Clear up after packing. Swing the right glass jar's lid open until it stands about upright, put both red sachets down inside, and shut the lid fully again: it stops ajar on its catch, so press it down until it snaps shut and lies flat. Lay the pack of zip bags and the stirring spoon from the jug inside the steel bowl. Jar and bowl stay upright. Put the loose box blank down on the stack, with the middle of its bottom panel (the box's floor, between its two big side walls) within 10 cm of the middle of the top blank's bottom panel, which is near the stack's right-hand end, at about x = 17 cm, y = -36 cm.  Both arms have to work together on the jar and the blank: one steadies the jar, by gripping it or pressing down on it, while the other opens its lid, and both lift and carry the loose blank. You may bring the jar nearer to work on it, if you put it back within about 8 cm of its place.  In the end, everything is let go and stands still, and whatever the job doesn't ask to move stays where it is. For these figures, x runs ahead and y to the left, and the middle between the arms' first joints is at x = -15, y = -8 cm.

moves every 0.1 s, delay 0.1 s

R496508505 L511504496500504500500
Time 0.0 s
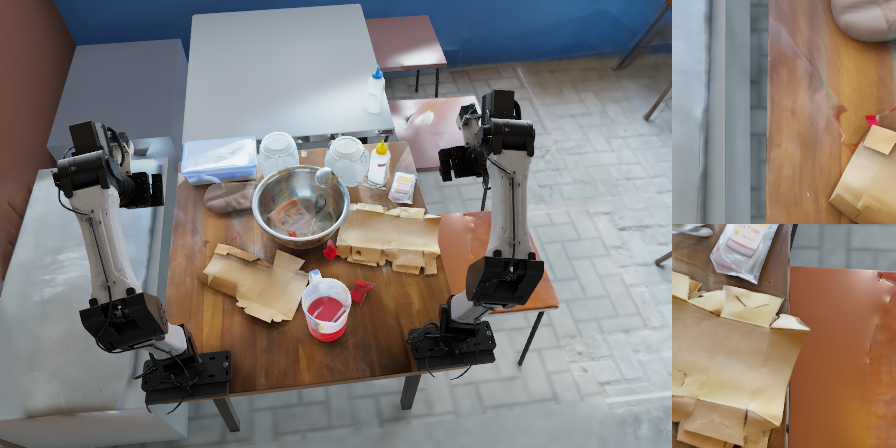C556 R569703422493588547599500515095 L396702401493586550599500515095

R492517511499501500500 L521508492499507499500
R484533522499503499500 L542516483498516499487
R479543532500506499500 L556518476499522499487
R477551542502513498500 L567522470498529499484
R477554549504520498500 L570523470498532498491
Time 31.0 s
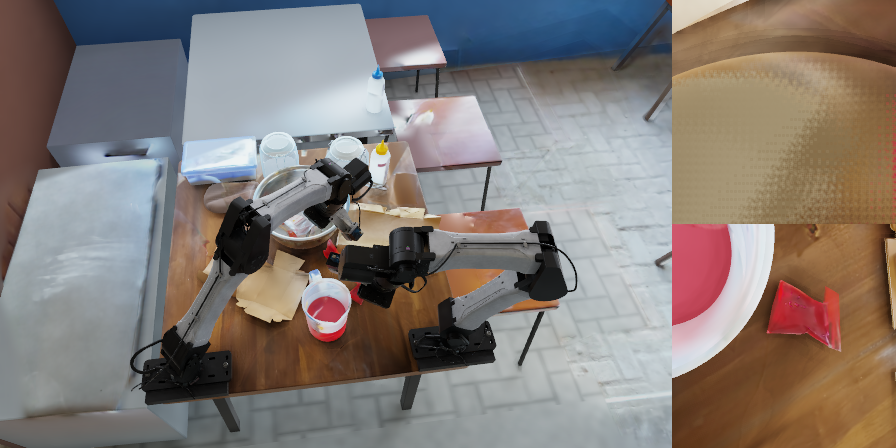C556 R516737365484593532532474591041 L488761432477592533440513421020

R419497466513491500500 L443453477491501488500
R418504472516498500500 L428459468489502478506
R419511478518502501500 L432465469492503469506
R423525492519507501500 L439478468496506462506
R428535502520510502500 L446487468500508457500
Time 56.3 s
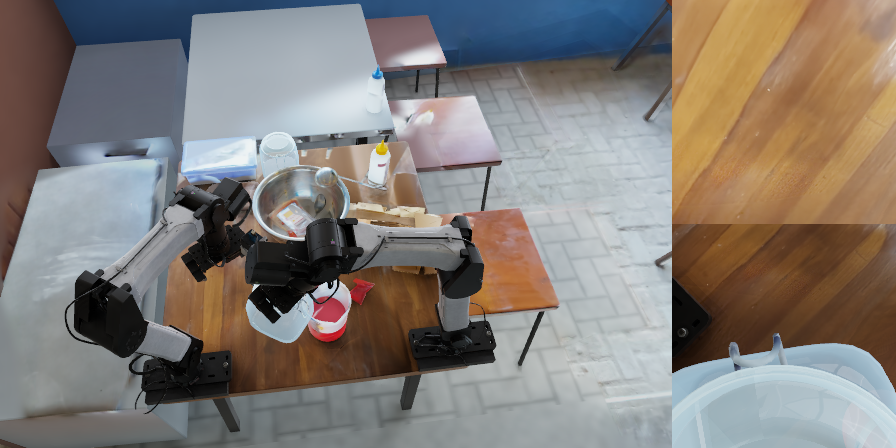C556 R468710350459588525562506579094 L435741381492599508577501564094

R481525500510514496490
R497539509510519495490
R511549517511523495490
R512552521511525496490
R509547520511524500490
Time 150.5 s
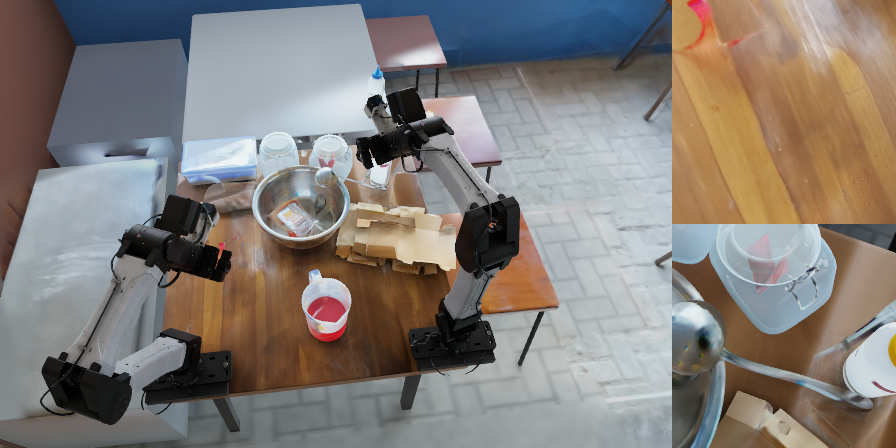C556 R523717450466576555587503550095 L430732379512591541596499473094

R500501504
R499502503
R499500502
R499501501
hold
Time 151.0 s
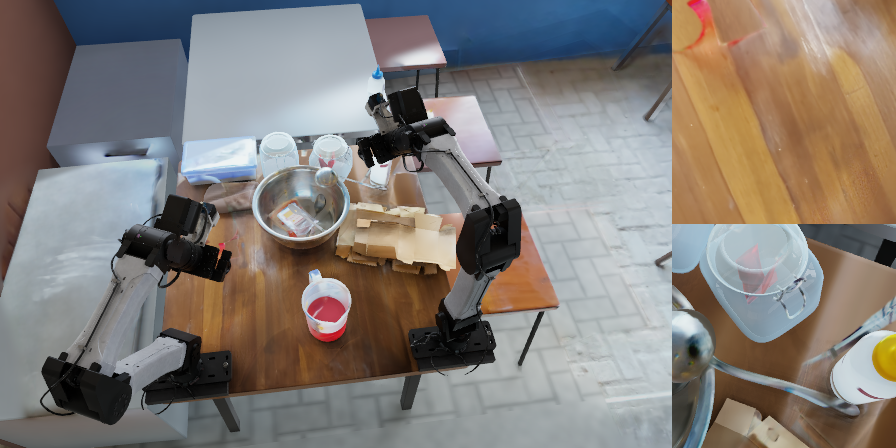C556 R524716451467575557587500550095 L430732379512591541596499473094

R499502500
R499502500
R500502500
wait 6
R499502500
hold
hold
hold
hold
hold
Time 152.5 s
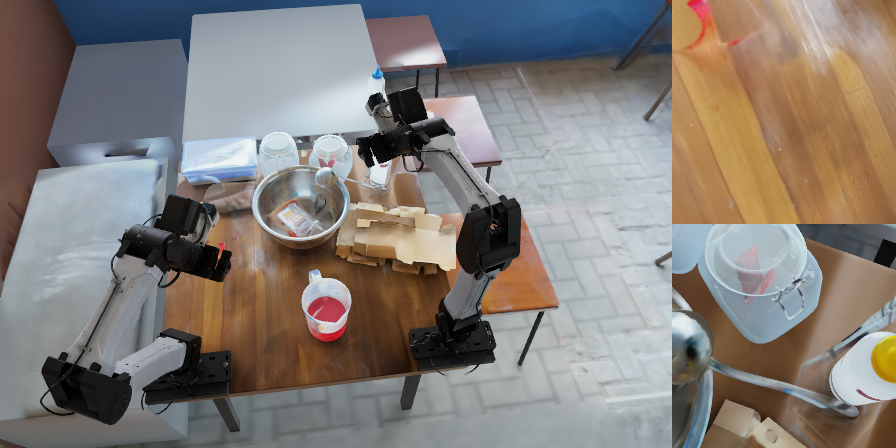C556 R524716452467575557587500549095 L430732379512591541596499473094

hold
hold
hold
hold
hold
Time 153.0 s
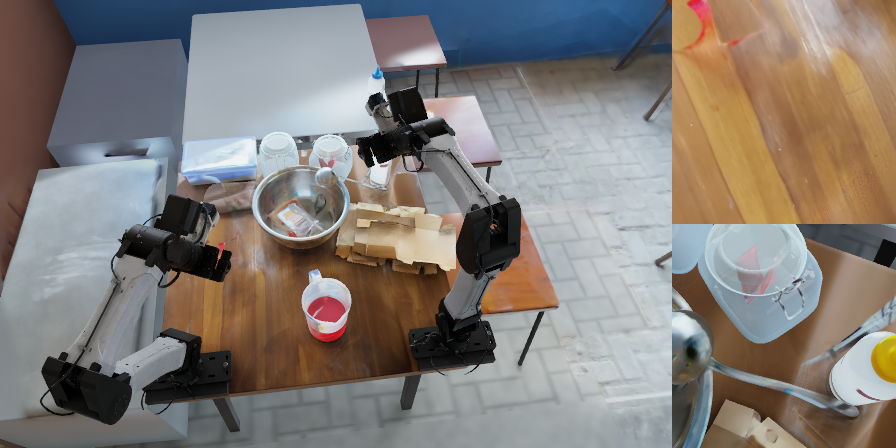C556 R524716452467575557587500549095 L430732379512591541596499473094

done
